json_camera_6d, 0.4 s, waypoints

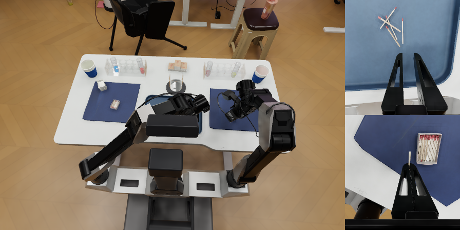R 281 7 945, -14 29 95, 82 -50 27, 1. L 64 13 953, 8 7 99, 99 8 -9, 14. Camera 909, 1 -47 -88
{"right": {"position": [0.281, 0.007, 0.945], "rotation": [-0.549, -0.819, 0.169, 0.825, -0.497, 0.269], "gripper": 0.001}, "left": {"position": [0.064, 0.013, 0.953], "rotation": [0.086, -0.995, 0.060, 0.993, 0.081, -0.086], "gripper": 0.014}}

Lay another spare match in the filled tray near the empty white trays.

{"right": {"position": [0.296, -0.002, 0.966], "rotation": [-0.553, -0.816, 0.168, 0.822, -0.501, 0.269], "gripper": 0.000}, "left": {"position": [0.064, 0.002, 0.976], "rotation": [0.086, -0.995, 0.060, 0.993, 0.080, -0.086], "gripper": 0.015}}
